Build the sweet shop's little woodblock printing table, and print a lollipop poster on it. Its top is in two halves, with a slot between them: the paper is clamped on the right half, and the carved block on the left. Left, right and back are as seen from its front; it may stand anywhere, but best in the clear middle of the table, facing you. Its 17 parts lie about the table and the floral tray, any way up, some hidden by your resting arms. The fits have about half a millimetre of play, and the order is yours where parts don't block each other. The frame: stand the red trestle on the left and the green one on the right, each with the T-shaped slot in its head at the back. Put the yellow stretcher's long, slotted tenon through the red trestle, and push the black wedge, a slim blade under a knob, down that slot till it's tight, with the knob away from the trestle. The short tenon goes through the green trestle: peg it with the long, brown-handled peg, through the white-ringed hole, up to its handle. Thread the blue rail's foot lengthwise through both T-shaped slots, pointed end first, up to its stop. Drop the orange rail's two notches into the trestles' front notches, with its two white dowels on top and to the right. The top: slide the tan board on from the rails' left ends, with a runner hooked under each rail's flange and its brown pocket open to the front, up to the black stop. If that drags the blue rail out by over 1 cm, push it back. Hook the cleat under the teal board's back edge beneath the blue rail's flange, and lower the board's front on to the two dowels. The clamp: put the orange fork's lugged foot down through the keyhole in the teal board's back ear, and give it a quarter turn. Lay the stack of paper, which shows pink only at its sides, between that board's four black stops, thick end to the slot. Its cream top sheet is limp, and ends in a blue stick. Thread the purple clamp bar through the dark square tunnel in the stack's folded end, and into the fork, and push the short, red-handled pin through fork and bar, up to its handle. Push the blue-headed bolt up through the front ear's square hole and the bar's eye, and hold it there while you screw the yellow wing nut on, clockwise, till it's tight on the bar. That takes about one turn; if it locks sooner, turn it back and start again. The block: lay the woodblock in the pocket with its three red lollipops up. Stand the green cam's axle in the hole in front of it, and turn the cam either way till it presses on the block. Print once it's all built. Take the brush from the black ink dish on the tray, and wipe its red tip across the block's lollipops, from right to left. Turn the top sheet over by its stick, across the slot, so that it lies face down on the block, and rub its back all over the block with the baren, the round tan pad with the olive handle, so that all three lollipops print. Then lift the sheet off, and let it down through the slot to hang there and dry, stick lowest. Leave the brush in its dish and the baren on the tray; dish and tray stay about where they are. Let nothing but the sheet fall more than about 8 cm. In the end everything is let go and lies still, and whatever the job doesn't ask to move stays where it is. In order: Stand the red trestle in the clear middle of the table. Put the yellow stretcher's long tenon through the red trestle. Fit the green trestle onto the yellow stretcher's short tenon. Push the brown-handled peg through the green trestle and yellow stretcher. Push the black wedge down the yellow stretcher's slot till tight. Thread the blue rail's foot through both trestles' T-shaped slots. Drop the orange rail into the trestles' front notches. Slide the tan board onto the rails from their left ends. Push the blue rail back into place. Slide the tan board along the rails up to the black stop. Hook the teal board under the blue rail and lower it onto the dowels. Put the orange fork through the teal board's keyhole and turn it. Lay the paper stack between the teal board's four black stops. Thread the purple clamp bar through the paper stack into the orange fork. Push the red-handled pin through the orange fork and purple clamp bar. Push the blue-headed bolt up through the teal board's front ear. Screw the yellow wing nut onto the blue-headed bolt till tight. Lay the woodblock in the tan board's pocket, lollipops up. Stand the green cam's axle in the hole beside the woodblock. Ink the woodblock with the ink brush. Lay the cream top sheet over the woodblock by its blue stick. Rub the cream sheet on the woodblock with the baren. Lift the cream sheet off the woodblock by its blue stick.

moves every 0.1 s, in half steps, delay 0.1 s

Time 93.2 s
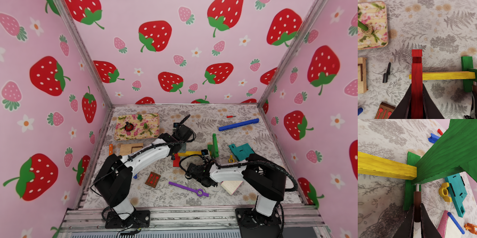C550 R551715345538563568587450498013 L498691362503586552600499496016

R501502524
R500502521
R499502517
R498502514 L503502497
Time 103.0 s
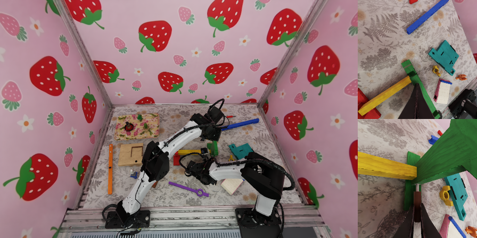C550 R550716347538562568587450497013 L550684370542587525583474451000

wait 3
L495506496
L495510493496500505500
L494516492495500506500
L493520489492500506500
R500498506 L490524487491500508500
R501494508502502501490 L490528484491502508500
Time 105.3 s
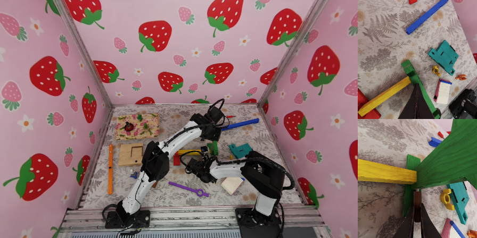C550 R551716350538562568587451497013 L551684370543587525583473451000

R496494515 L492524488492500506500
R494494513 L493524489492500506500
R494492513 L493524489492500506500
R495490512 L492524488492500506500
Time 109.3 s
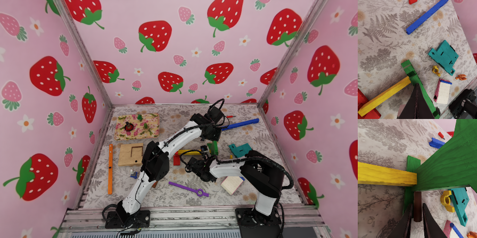C550 R551716351538562568587450497022 L551684370543587525583473451000

R497496503 L492524488494500508500
R497496503 L493524489494502508500
R497496503 L493524489494500508500
R497496503 L493524489492500506500
R497498503 L492524488492500506500
R497498503 L493524489494500508500
R489482488 L492524488494500508500
R481468473 L492524488494500508500
R472456458 L492524488494500508500
R473450451 L492524488494500508500
R491466464 L494494495496500505500
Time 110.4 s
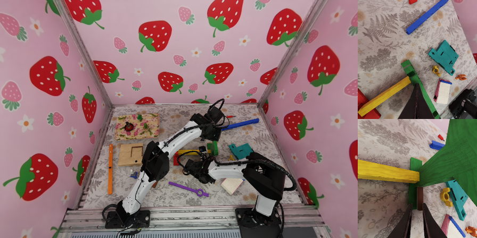C550 R545711346535563569588453497022 L551684370543587525583473451000

R508482478498502493500 L494466500499498502500
R516494490499504492500 L478442505503496500538
R512496495500502494500 L461418512511492496538
R508496496 L456404521516490493523
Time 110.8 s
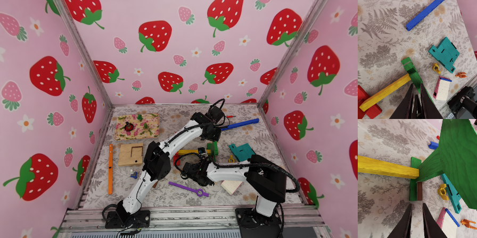C550 R545709344537563569588452496022 L548686367537591519584475452037

R504496498 L450378531527488486500
R504496498 L432364537533486483500
R503496500 L444364542535486480500
L473366548538490477500
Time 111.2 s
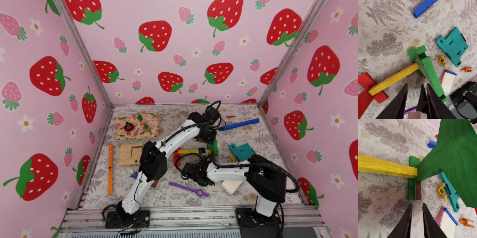C550 R546709343538563568587451496022 L538683364532593517587478456037

R499496502 L476366550542490475500
L483386545538492477500
L457382542541488479500
L441370545545486478500
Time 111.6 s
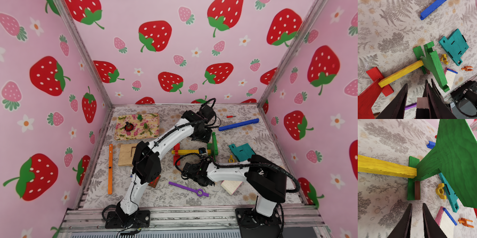C550 R546708343538562568587451496022 L534681364532593520588479457037

L451372545545488478500
L449368548548486477500
L473380551545490478500
L455396541542488481500
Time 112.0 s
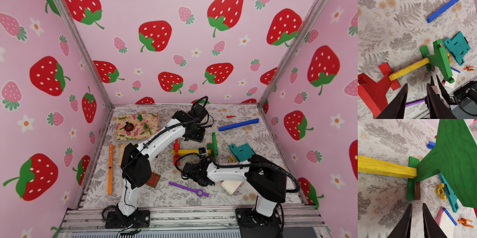C550 R546708343538562569587451496022 L524676363531592525590481460037

L439400538544486482500
L419400531545484483500
L442390540548486480500
L450396541551486480500
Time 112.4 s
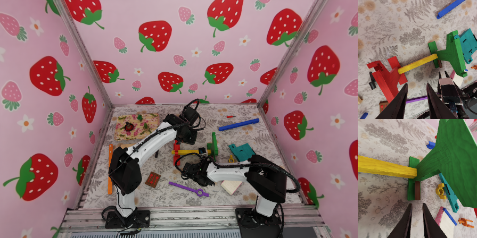C550 R546708343538562569587451496022 L512676361528592529592484464037

L447412539550486482500
L429428529546484486500
L447416539546486486500
L451418540548486486500
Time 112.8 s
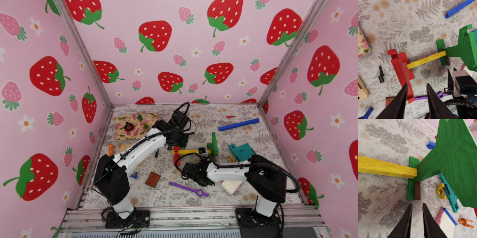C550 R546708343538562569587451496022 L502678358525591534594487468037

L451428537548486486500
L434446526547484487500
L452432535546486486500
L457434539548486486500
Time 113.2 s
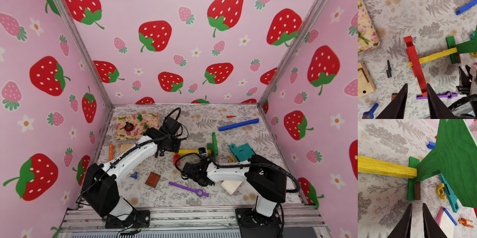C550 R546708343538562569587451496022 L492683354521590538595490471037

L458442541548486486500
L443460530546484489500
L459446539545486490500
L465446544546488489500
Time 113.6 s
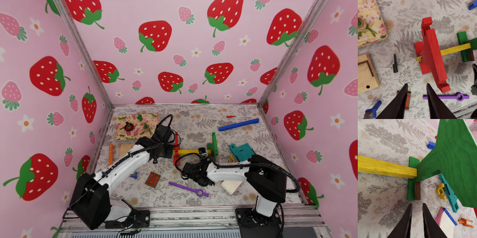C550 R546708343538562569587451496022 L483689350518589541597492475037

L465454544547488490500
L450472534546484492500
L465456541545486490500
L470456548545486490500
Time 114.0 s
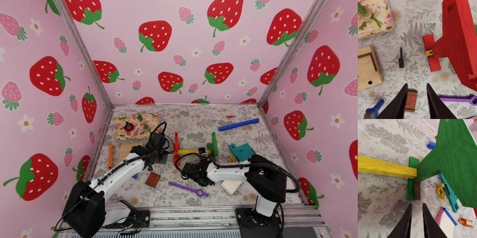C550 R546708343538562569587451496022 L476697346514589543597495478037

L472462552547486490500
L464478546545486493500
L473466548543488492500
L484456560545490490500
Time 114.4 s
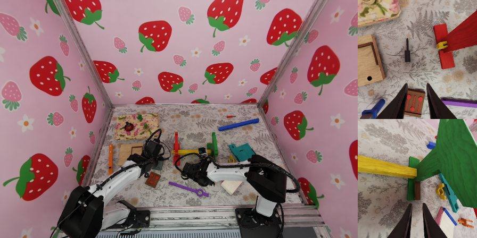C550 R546708343538562569587451496022 L470706343511589544598497482037

L491450566545490490500
L493454564543490492500
L494452563542490494500
L496450564540490492500
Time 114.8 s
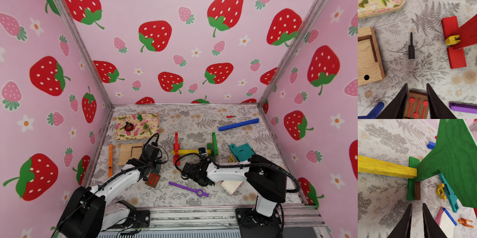C550 R546708343538562569587451496022 L468710342510588547599498483037

L496448564540490492500
L496448564538492493500
L497448563538492493500
L497448563536492494500
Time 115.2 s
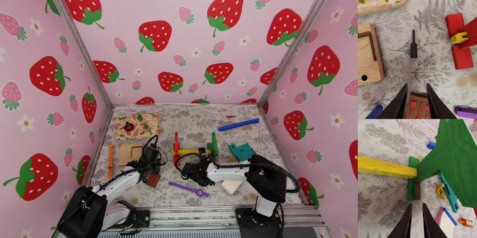C550 R546708343538562569587451496022 L466712342509587548599498484037

L498450561536492494500
L500446562536492494500
L500440562536492494500
L501436564536492494500
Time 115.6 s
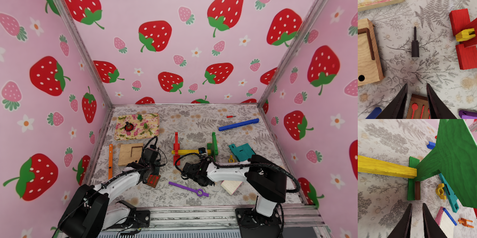C550 R546708343538562569587451496022 L466714342509587548599499484037

L501434564536492494500
L501436564535492493500
L503436562535494493500
L505438556533494491500
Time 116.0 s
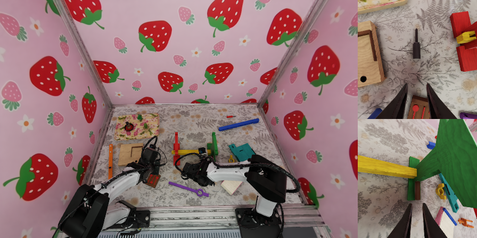C550 R546708343538562569587451496022 L465713344507586551599500486037

L508444549529496493500
L510456537521498494500
L508472525514500496500
L505488512507500498500
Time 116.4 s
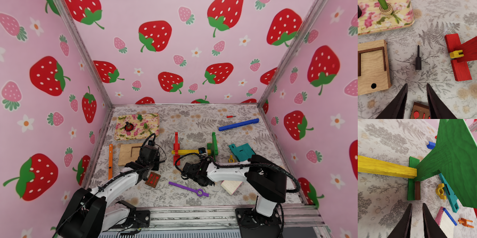C550 R546708344538562569587451496022 L466707350509579561599499487037

hold
hold
L501504496
L501504496
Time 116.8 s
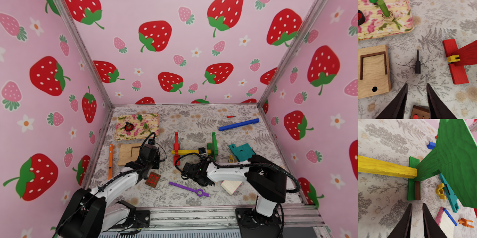C550 R546708344538562569587451496022 L466706351509578562599499488037

L501504496
L501504496
L501504496
L498504496
L498504496
L498504496
L502520510497502500500
L506534521
L507542526494502500500
L507538526
L508526528
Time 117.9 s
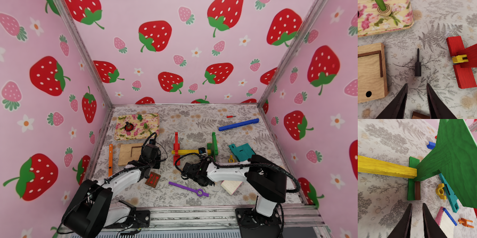C550 R546708344538562569587451496022 L466712352507580559599500488037

L510518529
L509514526
L508510522
L509510521
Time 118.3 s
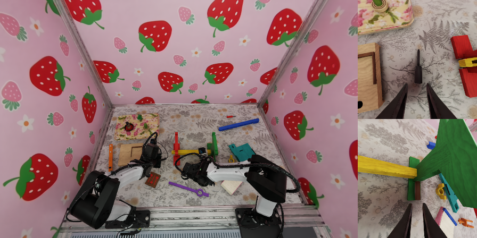C550 R546708344538562569587451496022 L467715355508580559599500488037

L507510519
L507514519
L506512518
L507508516
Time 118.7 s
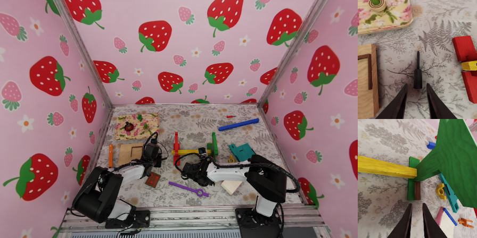C550 R546708344538562569587451496022 L467717357508580559599499488037

L506502515
L505500512
L504500511
L505500509
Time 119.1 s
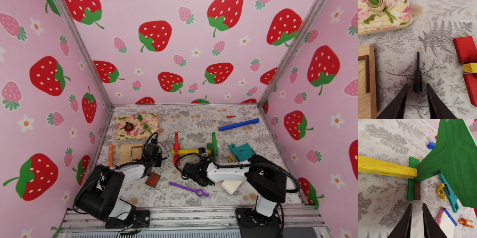C550 R546708344538562569587451496022 L467717357508580560599499488037

L504500508
L505500507
L503500505
hold
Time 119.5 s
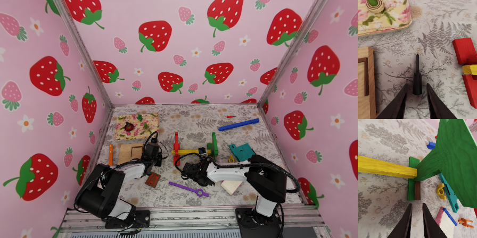C550 R546708344538562569587451496022 L468717358509579560599498487037

hold
hold
hold
L498500499499500502462
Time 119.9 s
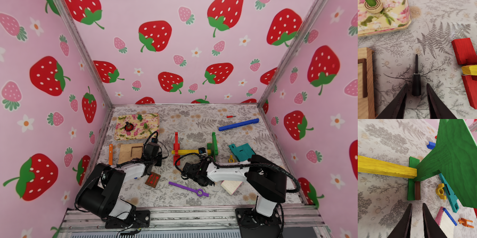C550 R546708344538562569587451496022 L468717358509579560599498487037

L498500499499500502463
L498500499499500502485
L498502496499500502485
L498502496499500502485
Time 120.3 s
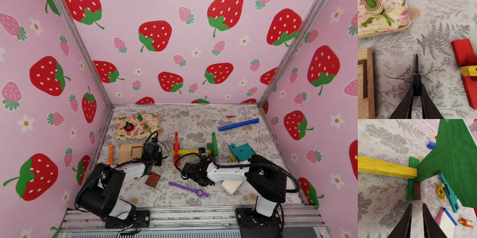C550 R546708344538562569587451496022 L468717359510579560599498486015

L498488496
L498472496
L498458499
L498446499
L497460497
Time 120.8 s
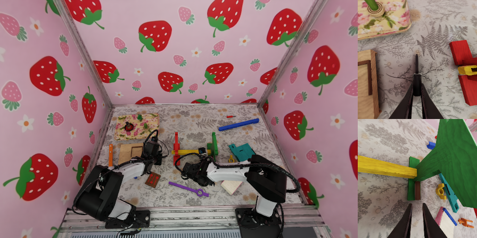C550 R546708344538562569587451496022 L468712359510579560599498486015

L495480493
L495496491
L496498492
L498494496
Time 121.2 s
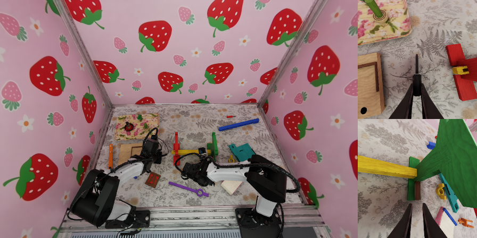C550 R546708344538562569587451496022 L468711359509580559599499486015

L498492499
L500492500
L499496502
hold
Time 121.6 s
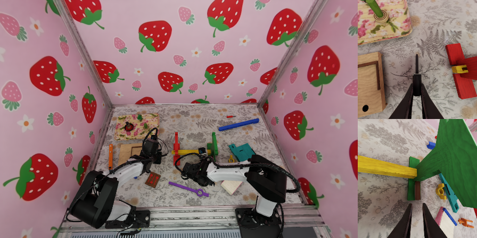C550 R546708344538562569587451496022 L468710358509580560599499486015

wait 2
R512494473497494503500 L505478507498494490490
R527490447495488506500 L511456515494486482490
R535488433492484506500 L516444519492484475490
R520502439490478512500 L520436520489480467490
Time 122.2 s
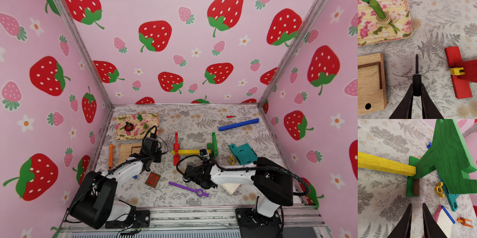C550 R548705338531563571589455501022 L469704361511579560599494490015

R500518448486474517500 L518442510483476462490
R474528460485468518500 L518450507475472458490
R451528472486462522500 L519454505474472457490
R425522487489460525500 L519466505471472457490
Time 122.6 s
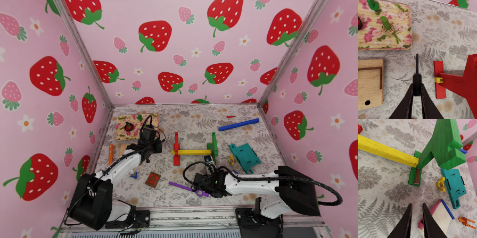C550 R547706331515568572592463516022 L470692366517579559597476504015

R413518492492458528500 L520482504465472458490
R399508499497458526500 L520496504463472461490
R394500502499458526500 L520502504463472461490
R414498503500466521500 L518506500469478469490
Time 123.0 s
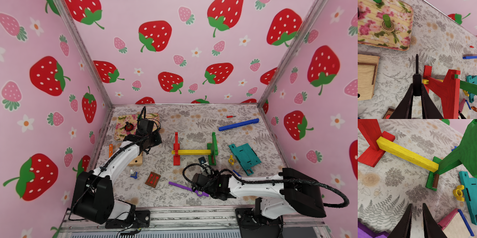C550 R534706331493570571591475533022 L472687369524581553589460521015

R413498508502468520500 L517508501470480470490
R407498514505468519500 L517508504471480473490
R409498515504470517500 L516508509472480474490
R401490521507472519500 L515510510472480474490
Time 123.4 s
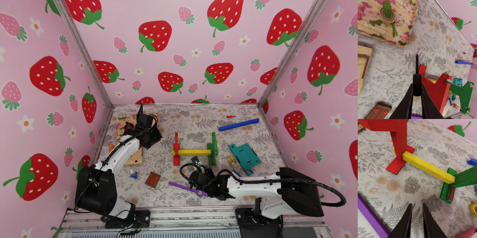C550 R523705332478567570587481546022 L473685371529583547581452534015

R393482528509474521500 L514512509472480474490
R392482529509474521500 L515514510472480474490
R395490535507478519500 L515514510471480473490
R397496539507480519500 L517516511471480473490
